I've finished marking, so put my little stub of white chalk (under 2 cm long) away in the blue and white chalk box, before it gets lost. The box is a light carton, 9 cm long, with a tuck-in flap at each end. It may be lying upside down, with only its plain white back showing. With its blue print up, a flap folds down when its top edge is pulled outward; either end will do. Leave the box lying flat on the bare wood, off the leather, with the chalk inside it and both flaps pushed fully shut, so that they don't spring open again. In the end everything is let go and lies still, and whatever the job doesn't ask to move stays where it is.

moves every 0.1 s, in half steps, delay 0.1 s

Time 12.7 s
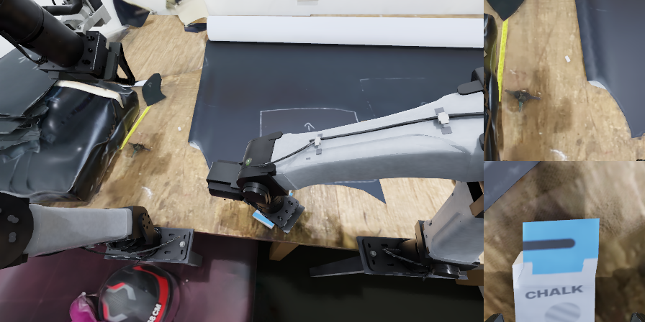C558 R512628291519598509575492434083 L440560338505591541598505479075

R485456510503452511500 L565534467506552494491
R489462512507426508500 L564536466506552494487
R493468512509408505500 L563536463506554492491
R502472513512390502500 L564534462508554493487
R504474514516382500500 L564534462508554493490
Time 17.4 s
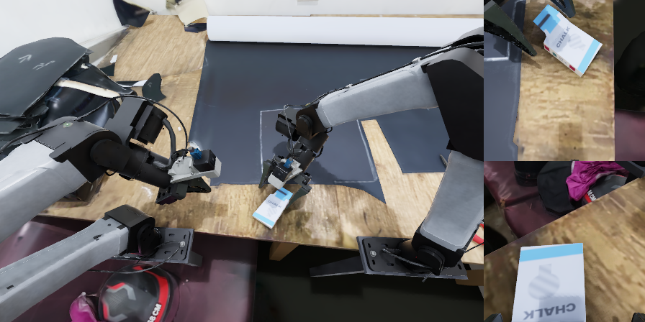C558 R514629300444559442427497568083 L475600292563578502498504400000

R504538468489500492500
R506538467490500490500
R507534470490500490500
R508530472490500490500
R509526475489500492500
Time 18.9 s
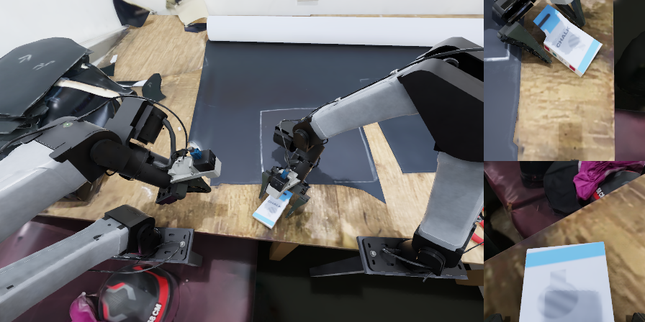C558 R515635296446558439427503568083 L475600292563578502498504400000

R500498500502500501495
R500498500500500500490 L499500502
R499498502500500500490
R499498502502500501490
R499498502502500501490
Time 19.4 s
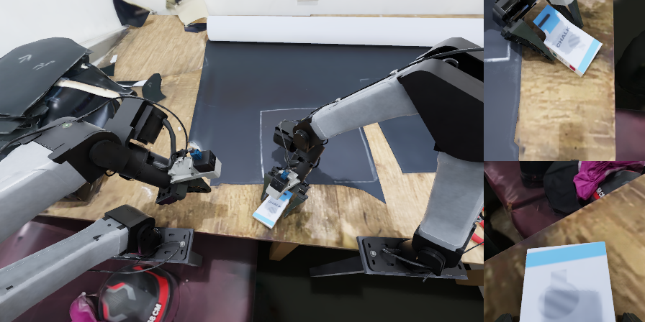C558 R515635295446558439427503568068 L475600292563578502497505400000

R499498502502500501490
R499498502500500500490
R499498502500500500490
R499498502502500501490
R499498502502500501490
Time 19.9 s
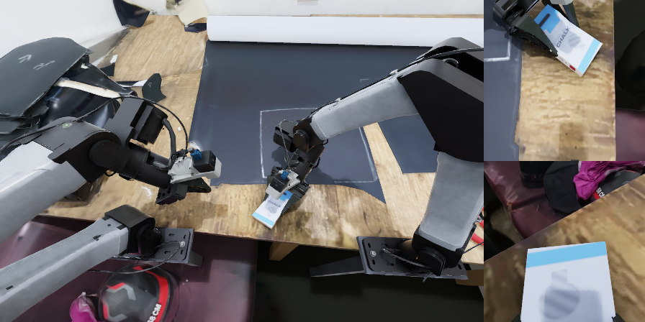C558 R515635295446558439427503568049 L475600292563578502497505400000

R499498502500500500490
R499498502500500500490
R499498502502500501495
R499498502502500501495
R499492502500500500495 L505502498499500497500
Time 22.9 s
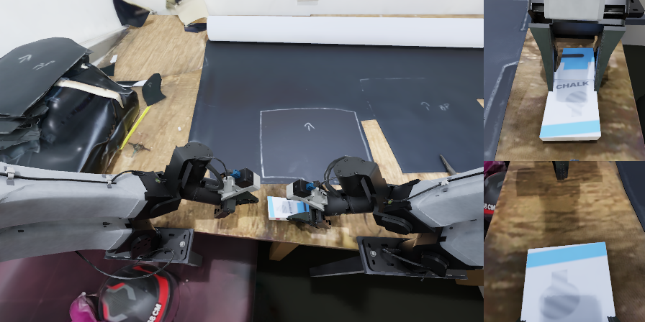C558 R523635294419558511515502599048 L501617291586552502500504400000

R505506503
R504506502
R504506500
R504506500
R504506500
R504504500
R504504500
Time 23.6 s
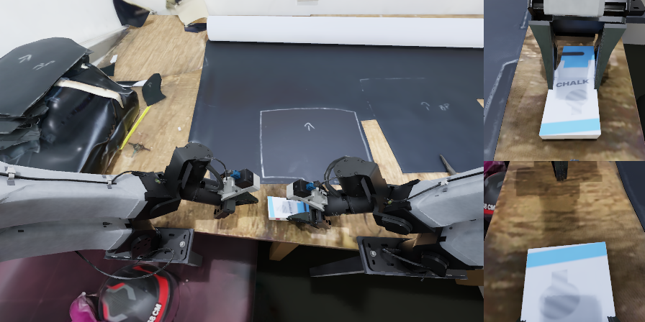C558 R523635294419558511515502599048 L501617291585552502500504400000

R503504499
R503504499
R503504499
R503504499
R503504499
R503504499
R503502499 L519502499498506504500
L538506498495512509500
L551504502495512509500
L559494509498510504500
L544500508498508504500
L533504511498504504500
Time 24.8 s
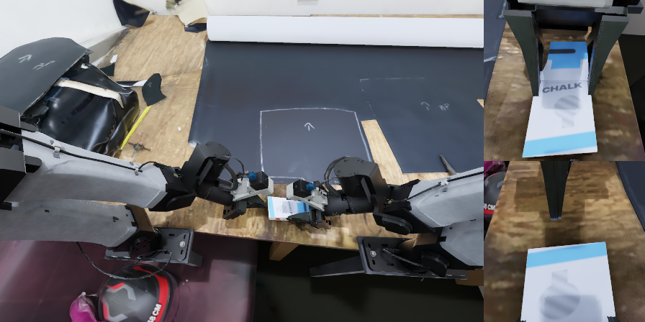C558 R523635294419558511515502599048 L507621289580559492493497400000

L524496511
L518490509
L515482510
L517482511
L517482511
L515482510
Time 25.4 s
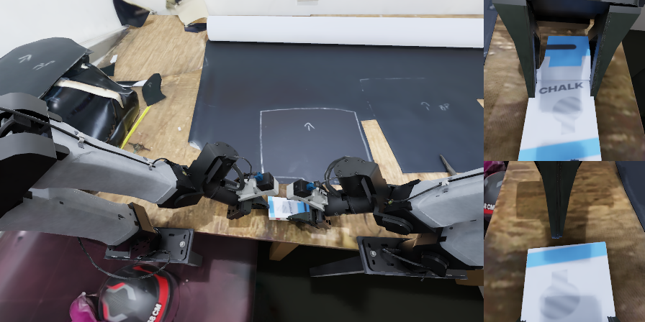C558 R524635294419558512516502599048 L509622290579560491492496400000

L511486508
L504494505
L503496504
hold
hold
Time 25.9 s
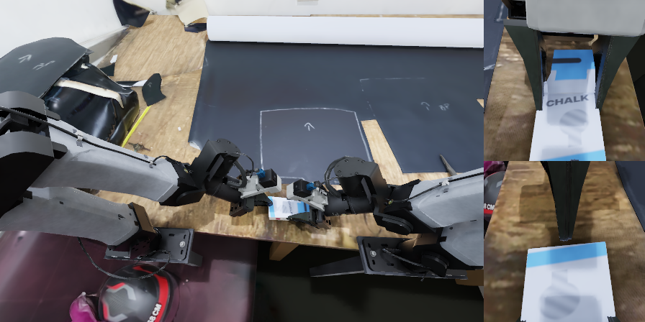C558 R524635294419558512516502599048 L510621291580559492492497400000

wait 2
L500510500
L500518500
L498528499
L493534496
L488538493
L482540491494500506500
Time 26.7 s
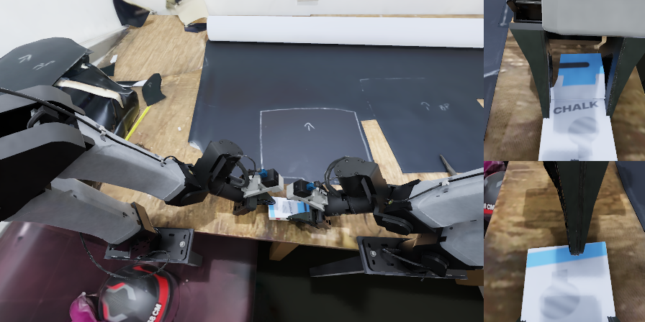C558 R524635294419558512516502599048 L512623292582557493492499400000

L474536489494500506500
L466536486495500509500
L458536484494500511500
L454536484493502512500
L449534484493500512500
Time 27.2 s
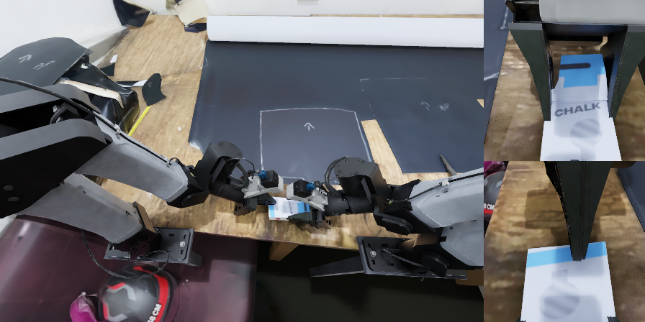C558 R524635294419558512516502599048 L512623292583555492491500400000

L449532486494500511500
L447522485494500511500
L449512486494500511500
L449488486496500507500
L456458490
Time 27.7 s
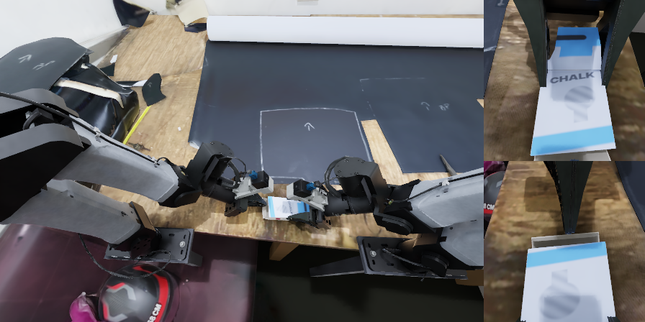C558 R524635294419558512516502599048 L504625291579561491493495400000

L472458494505504496500
L488474496506506492500
L497492496503506495500
L496496498
L496496498
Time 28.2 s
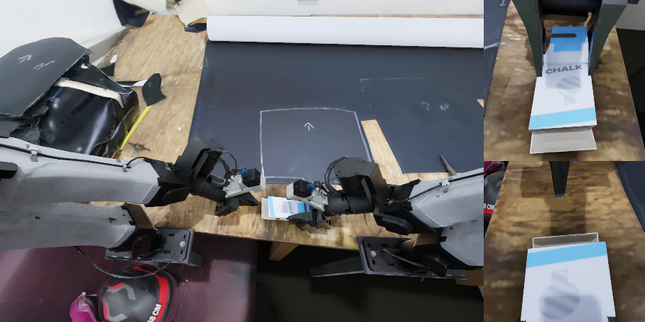C558 R524635294419558512516502599048 L501620291579560492492497400000

L496496498
L497498496
L499498497
hold
hold
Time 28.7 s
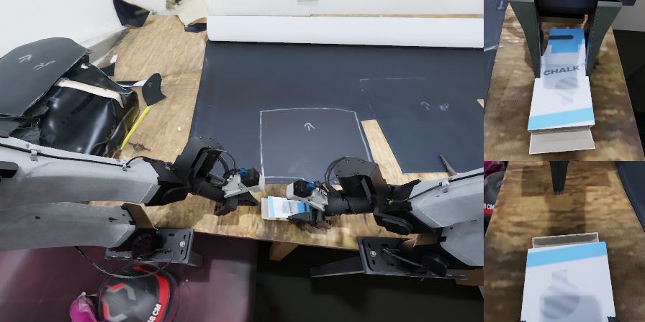C558 R524635294419558512516502599048 L501620291580559490491497401000

hold
L494486499
L489472499
L481444519504496500514
L475422539509492500507
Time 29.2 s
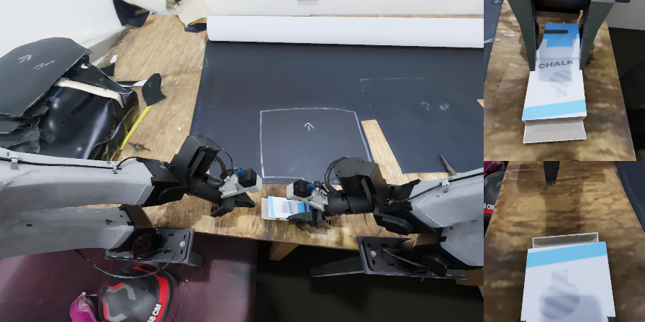C558 R524635294419558512516502599048 L498617290578562489492493401004

L464432583518486505513
L456454615524480511509
L442482637524478519522
L431498640520480527516
L419506643518482530509
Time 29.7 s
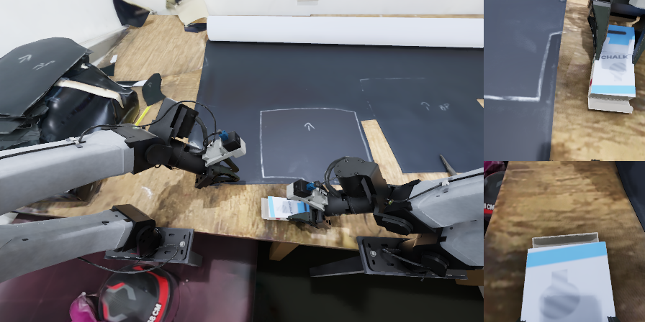C558 R524635294419558512516502599047 L488608311572569507511498401032

L411508641519484533500
L402510636516486534500
L395510632511486535500
L385512625506488535500
L379514619502488535500
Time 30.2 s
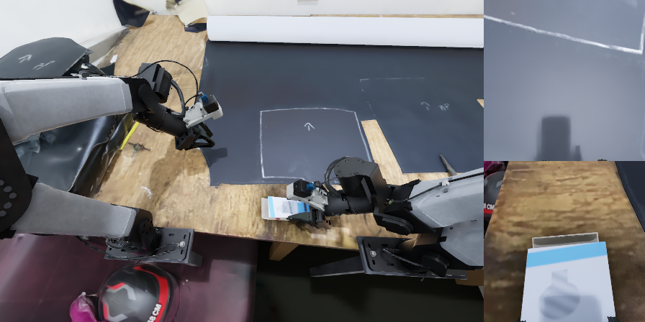C558 R524635294419558512516502599047 L472608336557580518525504403033

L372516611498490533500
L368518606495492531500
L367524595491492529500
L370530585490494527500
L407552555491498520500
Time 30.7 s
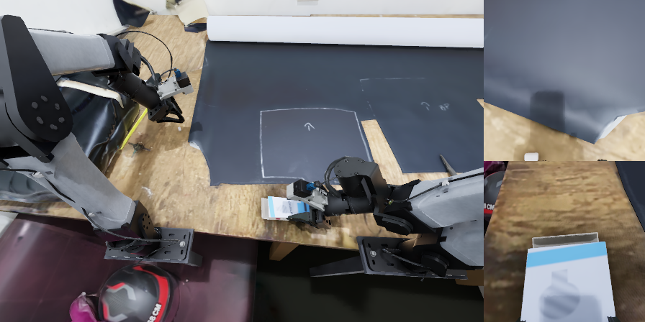C558 R524635294419558512516502599047 L447608359541589520535504406033

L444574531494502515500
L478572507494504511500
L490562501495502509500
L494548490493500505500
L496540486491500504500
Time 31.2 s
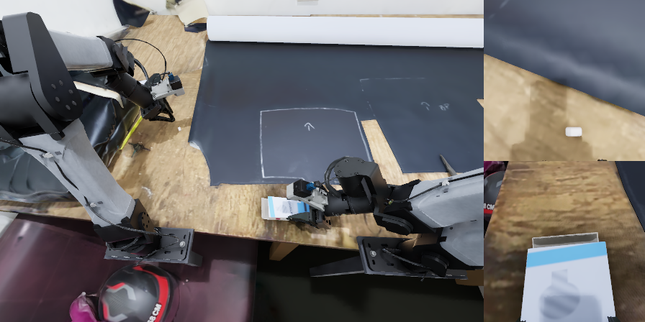C558 R524635294419558512516502599047 L438615365535591520535507407033

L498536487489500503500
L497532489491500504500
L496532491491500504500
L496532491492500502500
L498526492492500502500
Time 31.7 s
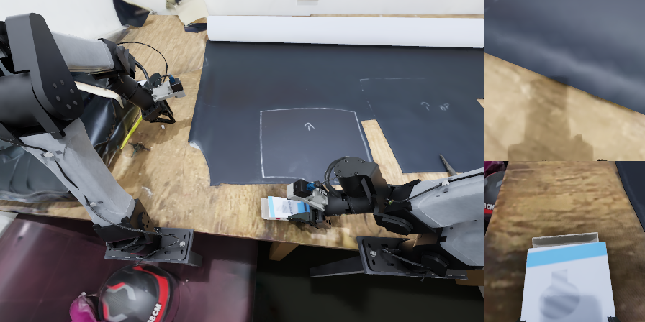C558 R524635294419558512516502599047 L438618365535592518535506406033

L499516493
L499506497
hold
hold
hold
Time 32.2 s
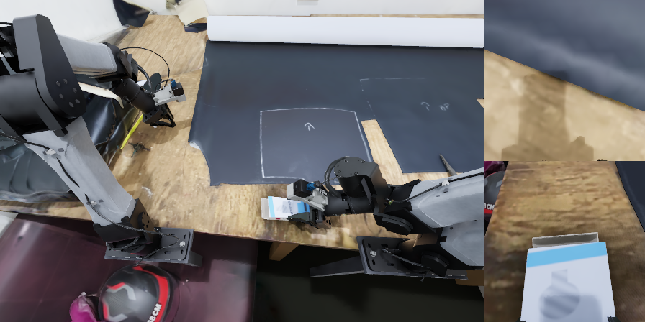C558 R524635294419558512516502599047 L438620364534593516535504406033

L494500503499502506500
L485500508495504513500
L469498515492506528500
L455490528493510539500
L444486536492512548500
L444486536491514550500
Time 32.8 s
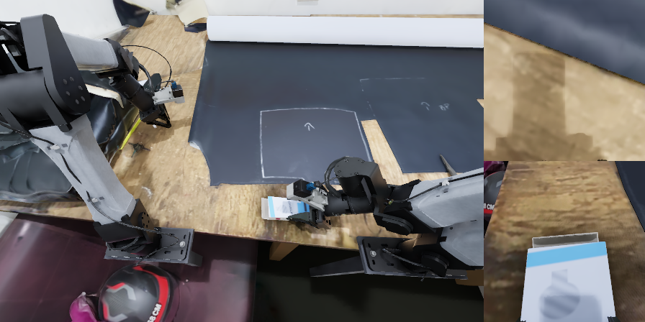C558 R524635294419558512516502599047 L432621366520598508532502405033

L444490533491514550500
L444488531492512548500
L455488526494510540500
L466486520497508530500
L481486515499506520500
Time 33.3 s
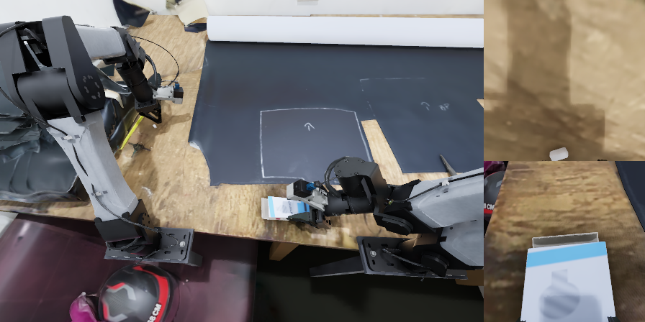C558 R524635294419558512516502599047 L424621370495600501525502403033

L491486513501504512500
L498488512502504508500
L501488510502504505500
L504488509
L503488511
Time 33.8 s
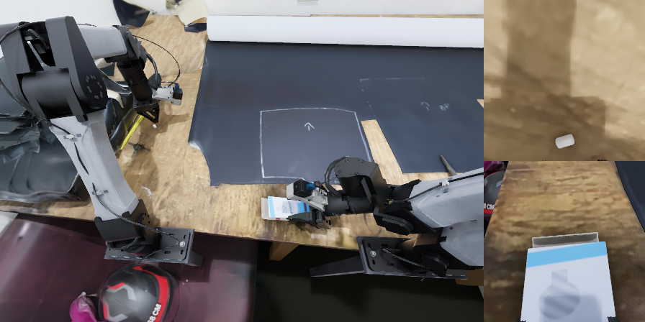C558 R524635294419558512516502599047 L422621370490600500524502403033

L504490509
L502494505
hold
hold
hold
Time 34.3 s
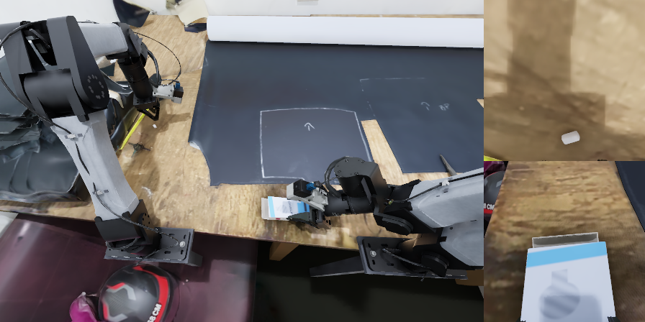C558 R524635294419558512516502599047 L422619371489599501522503403033

hold
L495506497500486509500
L488514496498472517500
L483520493497460523500
L480524491497452528500
L477524492497450530495
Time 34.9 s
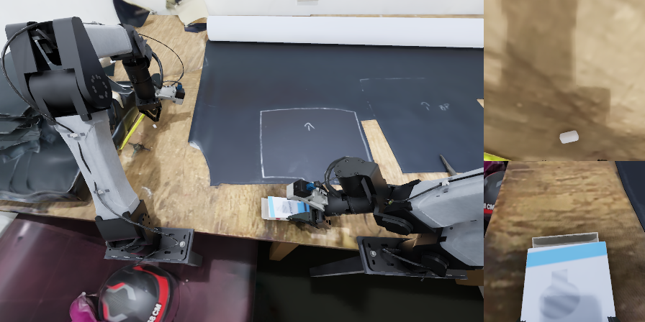C558 R524635294419558512516502599047 L422621371482598498531503405033

L477520492499450531495
L478520495500460525500
L481518497501470519500
L487512500502478513500
L490512501504486509500
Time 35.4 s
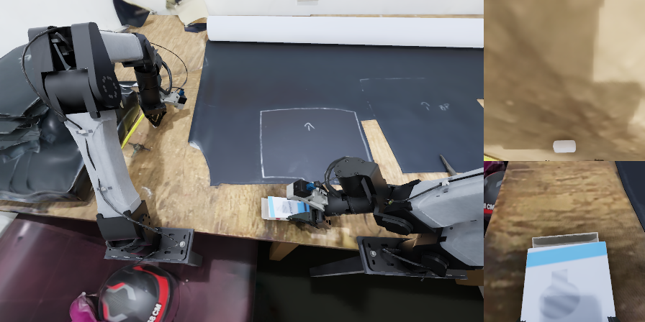C558 R524635294419558512516502599047 L421627371469595489549506413029

L494512503504490505500
L496512500503492504500
L496518498501492503500
L496520498501494503500
L497518496502494501500
